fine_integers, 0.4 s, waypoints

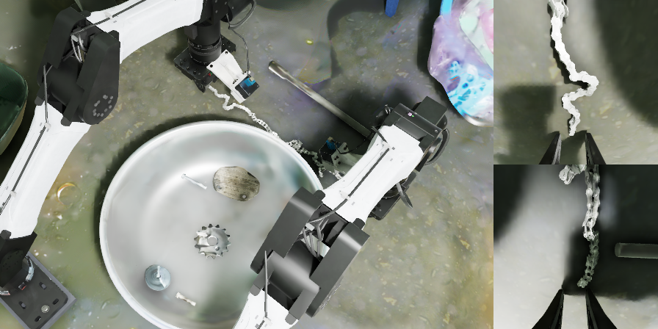R 487 -173 17, -2 -1 -100, 100 0 -2, 27. L 486 218 19, -2 2 -100, -100 -1 2, 28. Camera 69 -255 911, 33 30 -89, 66 -75 0
48731,-17311,1703,-22147,-22202,313,2732,48565,21762,1878,-22292,22052,457,2814

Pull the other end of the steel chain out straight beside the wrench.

48731,-17311,10703,-23342,-21829,-1134,5263,48565,21762,10878,-22735,20726,-1037,5207
